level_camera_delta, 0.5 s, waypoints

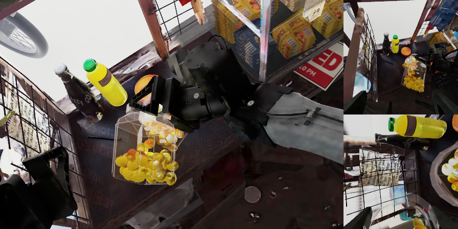R -158 536 273, -91 38 15, 39 92 3, 81. L -240 319 102, -10 62 78, 97 -11 21, 92. Camera 744, -19 88 43, 98 21 0

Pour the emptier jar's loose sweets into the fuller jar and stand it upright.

R501495500501500501459 L500500500500500500500
